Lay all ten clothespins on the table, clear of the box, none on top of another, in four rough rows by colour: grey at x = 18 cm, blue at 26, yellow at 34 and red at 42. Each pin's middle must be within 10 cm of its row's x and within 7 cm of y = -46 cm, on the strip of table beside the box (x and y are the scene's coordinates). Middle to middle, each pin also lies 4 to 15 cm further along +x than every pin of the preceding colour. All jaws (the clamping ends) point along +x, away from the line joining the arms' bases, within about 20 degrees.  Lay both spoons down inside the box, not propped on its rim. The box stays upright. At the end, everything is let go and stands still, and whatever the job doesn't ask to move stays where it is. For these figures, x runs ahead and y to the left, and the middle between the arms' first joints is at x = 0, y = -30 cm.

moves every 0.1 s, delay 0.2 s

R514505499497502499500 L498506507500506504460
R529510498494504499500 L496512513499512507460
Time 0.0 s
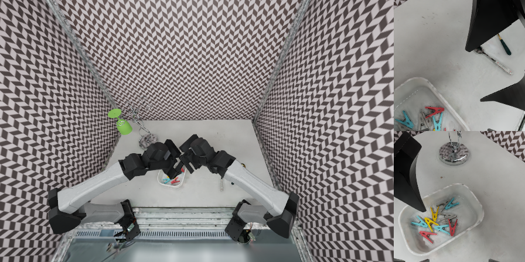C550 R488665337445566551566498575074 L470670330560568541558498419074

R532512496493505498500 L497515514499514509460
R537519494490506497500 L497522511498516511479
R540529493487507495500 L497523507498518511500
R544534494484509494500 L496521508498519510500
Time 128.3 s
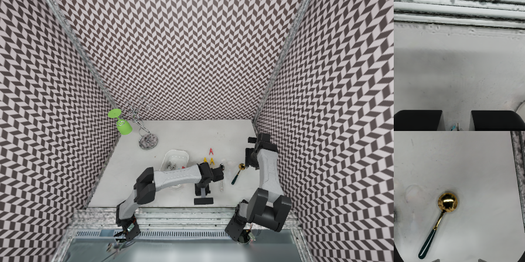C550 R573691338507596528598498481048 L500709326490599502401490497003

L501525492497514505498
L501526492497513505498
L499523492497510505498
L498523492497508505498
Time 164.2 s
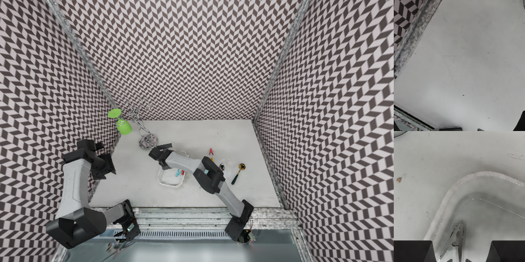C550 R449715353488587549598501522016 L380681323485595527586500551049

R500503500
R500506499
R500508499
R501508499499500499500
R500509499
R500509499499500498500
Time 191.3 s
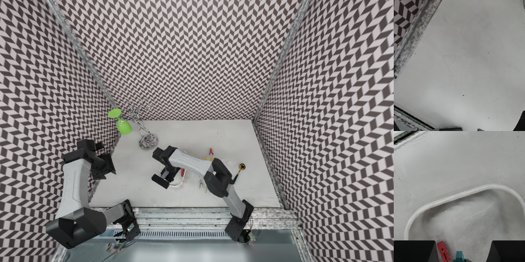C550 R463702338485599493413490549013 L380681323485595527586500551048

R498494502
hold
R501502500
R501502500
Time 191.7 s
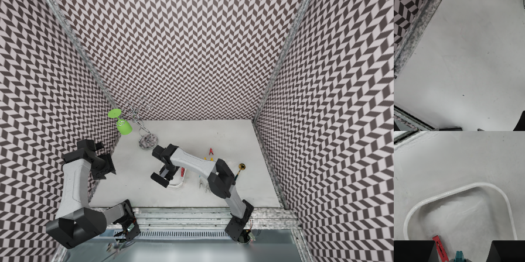C550 R461697338481598496414485548013 L380681323485595527586500551048

R500502500
R500502501
R500502501
R500502500
R500502500
R500503500
R500503500
R500503500
R500502500
R500502500
R500502500
R500502500
R500502500
R511498504500508499490
R522494507500516497490
R530492507499523497490
R534490506499527497490
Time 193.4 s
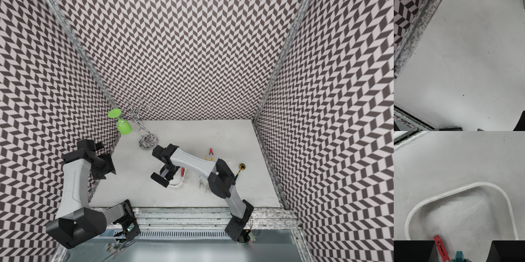C550 R462697339482598495415486550013 L380681323485595527586500551048

R533488503499529497490
R534489500498530497490
R533492500498530497490
R533495500498530498490
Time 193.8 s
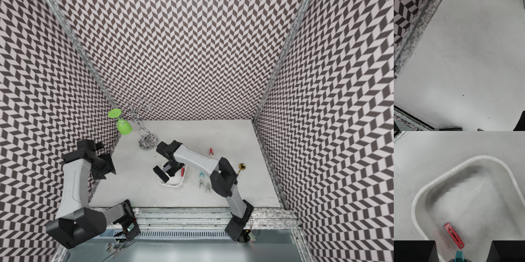C550 R470696342484599498428490569013 L380681323485595527586500551048

R532497499498530498490
R529497500498530499490
R527498500499530499490
R527499499499530499490
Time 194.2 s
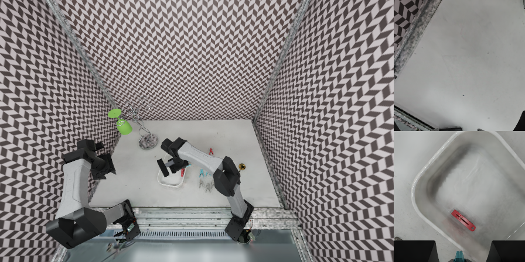C550 R478695343486599499450494586013 L380681323485595527586500551048

R527500499499530499490
R526500499500530499490
R525501499500531499490
R524502499500531499490
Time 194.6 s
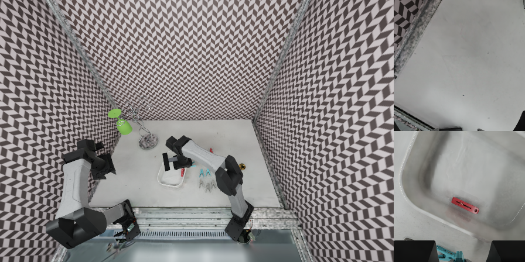C550 R484696344489599500475497597013 L380681323485595527586500551048

R524503499500530500490
R524503499501530500490
R524502498501530500490
R523502498501530500490
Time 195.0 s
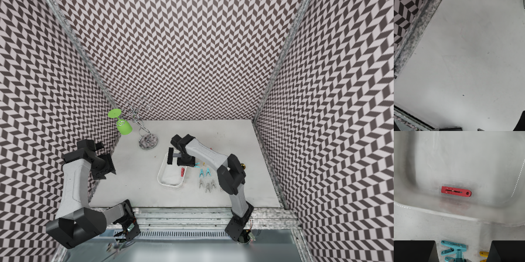C550 R491698345491600502503498600013 L380681323485595527586500551048

R523503498501530500490
R523503498501530500490
R523504497501530500490
R523503498501530500490
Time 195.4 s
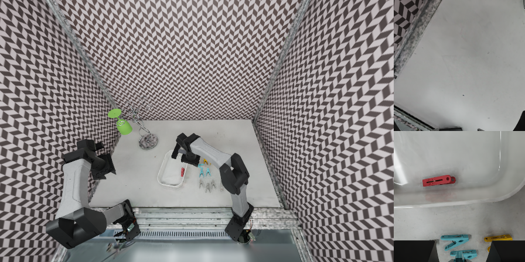C550 R497699346493600504531498595013 L380681323485595527586500551048

R523504498501530500490
R523504498501530501490
R523504497502530501490
R522504497502530501490
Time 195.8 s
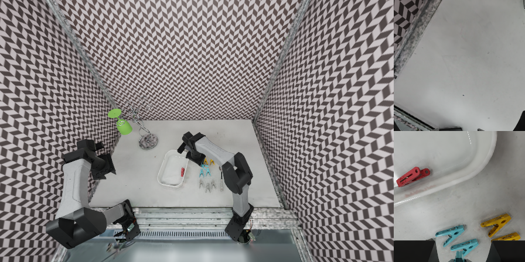C550 R503702348495600506556498583013 L380681323485595527586500551048

R522505497502530501490
R522506497502530501490
R523507497501530500490
R523508497502529500490
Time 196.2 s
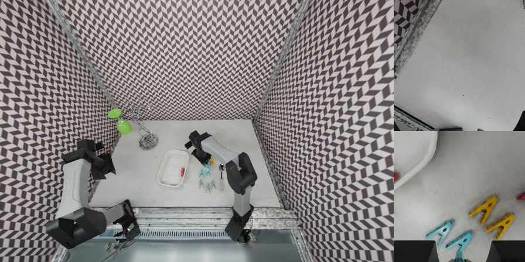C550 R509704349496600508577498564013 L380681323485595527586500551048

R522510498502529501490
R523511497502529501490
R522514497502530501490
R521517496503530501490
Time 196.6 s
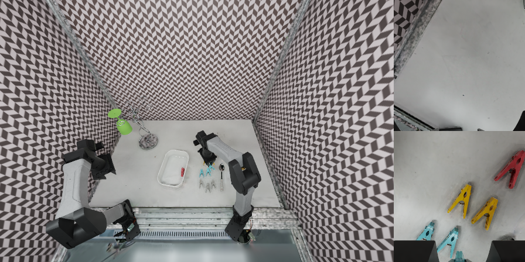C550 R516707350498600510592498540013 L380681323485595527586500551048

R516519494501525500490
R512519492500520500490
R508517493500516500490
R507516492499513499490
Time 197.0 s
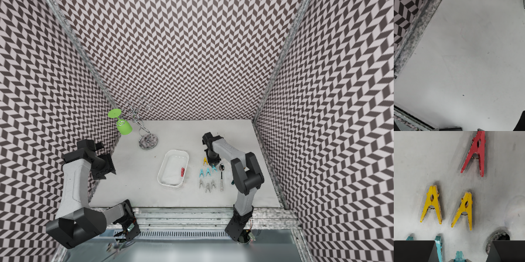C550 R521713351500599511599498515013 L380681323485595527586500551048

R507515492498511499490
R506515492498508499490
R505516492498507499490
R504518491498505499490
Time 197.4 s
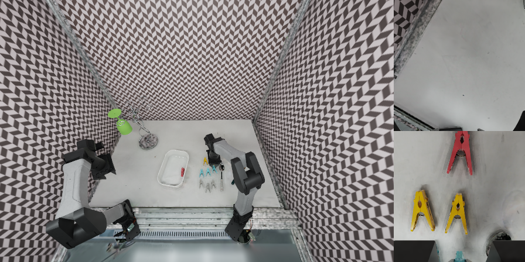C550 R522716351501599512600499505013 L380681323485595527586500551048

R504517490498505499490
R504516489498504500490
R503515489498503501490
R503512490498503500490
